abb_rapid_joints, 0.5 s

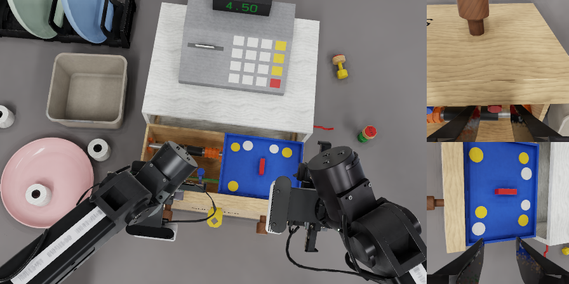R joints 30 78 82 -65 -1 -59, 291 -144 218, 37 22 -90, 93 -6 37, 30. L joints -41 94 77 -53 -13 146, 314 97 129, 38 -3 -93, 7 100 0, 26. Camera 160 5 907, 28 0 -96, 6 -100 2
T_ROB_R: MoveAbsJ [29.9,78.1,81.6,-64.6,-1.5,-59.1], vmax, fine, tool0;
T_ROB_R: g_MoveTo 30.4;
T_ROB_L: MoveAbsJ [-40.8,93.8,77.1,-53.2,-12.9,146.4], vmax, fine, tool0;
T_ROB_L: g_MoveTo 25.7;

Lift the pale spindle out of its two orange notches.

T_ROB_R: g_MoveTo 30.9;
T_ROB_L: MoveAbsJ [-38.3,89.8,83.0,-62.4,-7.2,135.7], vmax, fine, tool0;
T_ROB_L: g_MoveTo 26.4;
